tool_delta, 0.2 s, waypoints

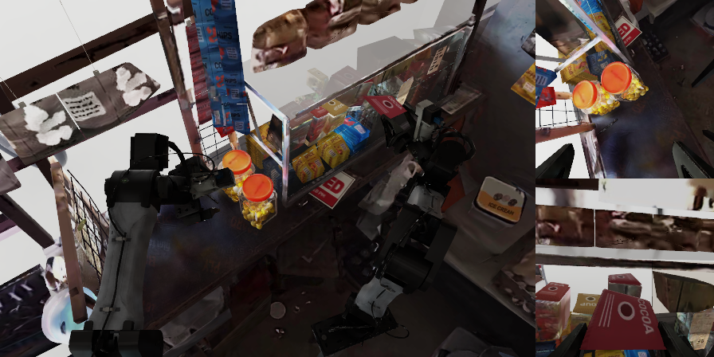R 313 634 625, -46 -17 87, 89 -6 46, 63. L -134 671 422, 50 75 44, 23 37 -90, 89. Camera 970, -1 83 56, 100 1 0

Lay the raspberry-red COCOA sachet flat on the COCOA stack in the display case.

R500500500500500500492 L500500500500500500501
